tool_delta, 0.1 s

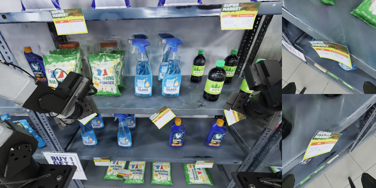R 371 313 375, 32 72 62, 78 18 -60, 92. L -256 327 411, -23 67 71, 86 -20 47, 92. Camera 356, -1 51 86, 100 3 0

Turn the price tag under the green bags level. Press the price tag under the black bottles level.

R499500504498502504500 L497502503502503495500
